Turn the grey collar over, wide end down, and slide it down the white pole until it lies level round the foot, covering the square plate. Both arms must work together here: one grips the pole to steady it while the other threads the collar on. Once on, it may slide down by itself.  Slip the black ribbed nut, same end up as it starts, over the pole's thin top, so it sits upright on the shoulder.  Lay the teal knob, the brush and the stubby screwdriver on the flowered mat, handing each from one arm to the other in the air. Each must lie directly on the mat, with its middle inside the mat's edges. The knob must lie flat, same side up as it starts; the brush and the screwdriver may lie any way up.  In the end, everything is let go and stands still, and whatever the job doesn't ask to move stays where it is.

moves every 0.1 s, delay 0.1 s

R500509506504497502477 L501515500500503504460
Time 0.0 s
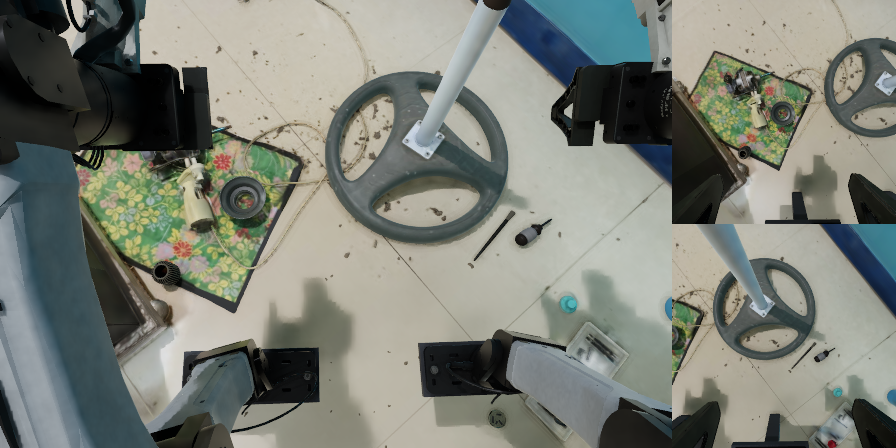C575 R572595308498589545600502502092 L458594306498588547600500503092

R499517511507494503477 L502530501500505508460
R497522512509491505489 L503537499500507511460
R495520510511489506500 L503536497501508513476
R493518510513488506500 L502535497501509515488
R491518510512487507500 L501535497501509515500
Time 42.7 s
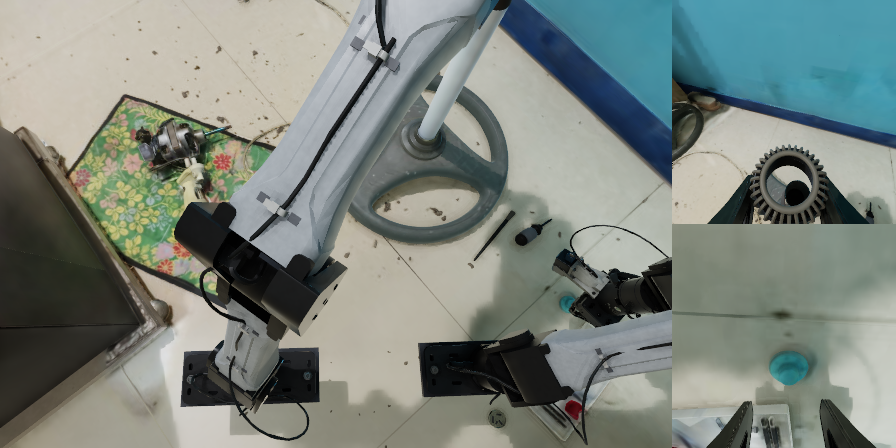C575 R627705266500600499575501567047 L551572353547546576585502447045

L510489492502504498490
L510490492502504498490
L509491492502504498490
L507492493501504498490
L504493496501502498490
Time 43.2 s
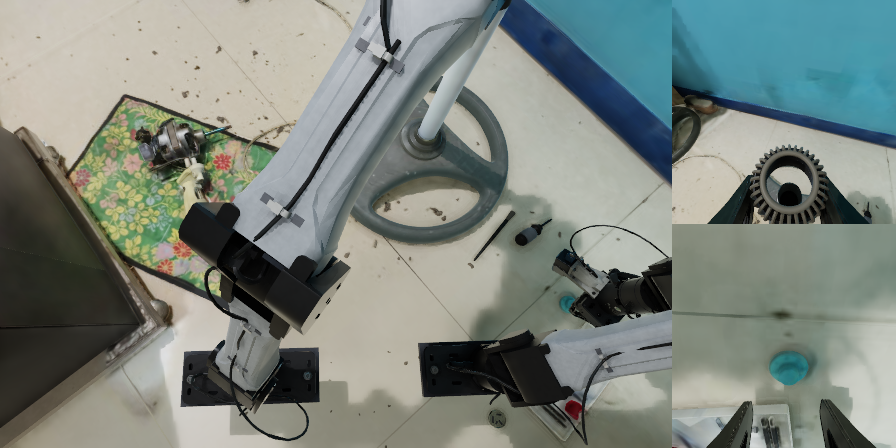C575 R627705266500600499575501567047 L553571352549545574583502444045

L502493497
L501497498
L500498499
L499498500
L499498500
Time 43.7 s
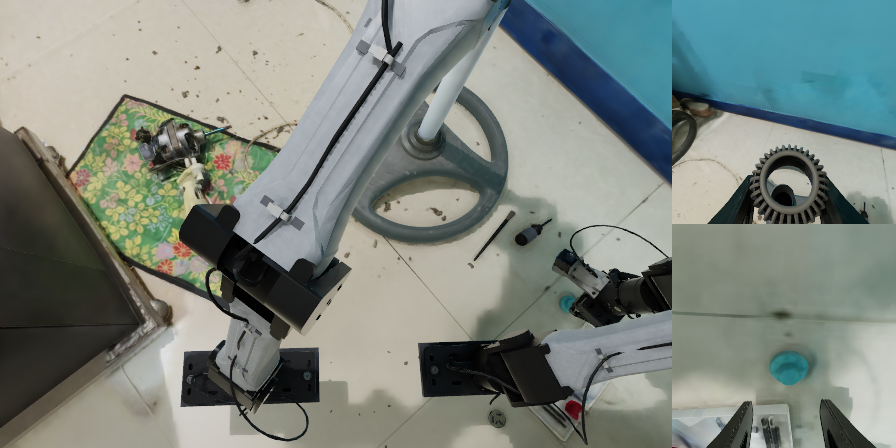C575 R627705266500600499575501567047 L554570351551544574582501443045

L499498500
L499498500
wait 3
R501509501 L497501501
R503518502 L495503503499500501490
R501525502 L494508503498500502490
R497530500499501503500 L495512503496500503490
R499523500 L496516504496500503490
R502518501 L497519506495499503490
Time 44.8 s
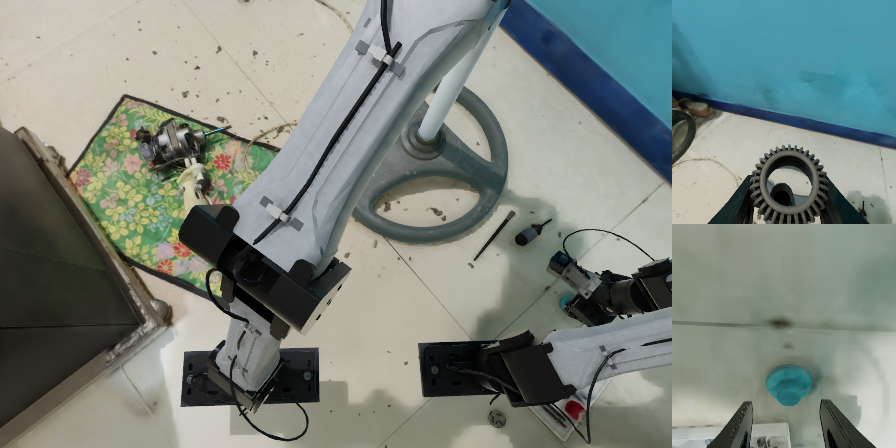C575 R627711266500600500575500567047 L554570351551545573582501443045

R502513501 L497526507495499504490
R502512501 L497531508495499504490
R501510501 L497536507495499504490
R501509501 L495532504496499503490
R501507501 L492520500
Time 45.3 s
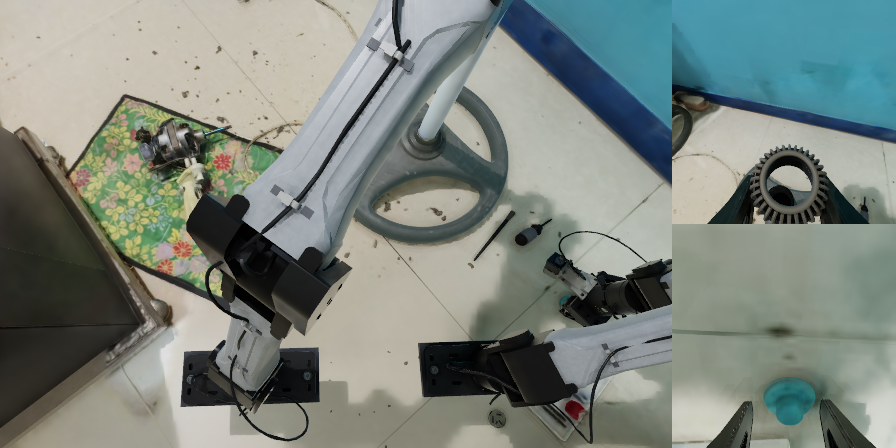C575 R627714266500600499575500567047 L556577353550547572582501442045

R501507501 L490516497497499502490
R501507501 L491518499497499503490
R501507501 L492521500496499503490
R501505501 L492524500496499503490
R501503501 L492527501495499504490
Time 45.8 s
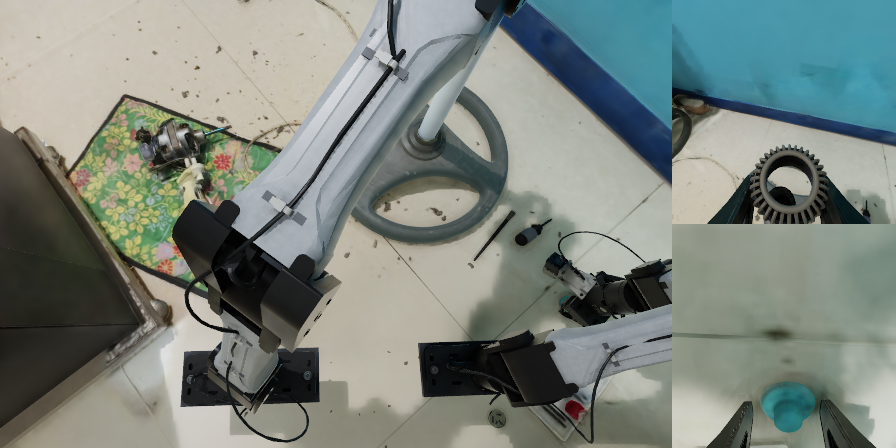C575 R628715266499600499575501566047 L555577352551545573582501442045

L492529501495499504490
L492529501494499505490
L492529501494499505490
L492529502493499505490
L492529502493499505490
